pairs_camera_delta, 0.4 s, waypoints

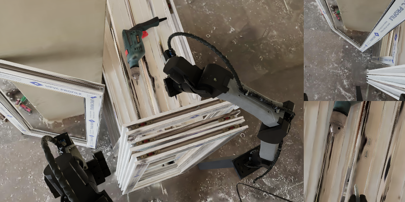R 60 -69 913, -38 -11 92, 86 -39 32, 6. L -193 159 647, -39 -21 90, 88 -37 30, 93. Camera 1612, 21 -28 -94

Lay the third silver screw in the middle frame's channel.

R: position x=+33 y=+4 z=-107 rotation rx=+10.0 ry=-8.4 rz=-6.5 grip=-3 | L: position x=+0 y=+0 z=+0
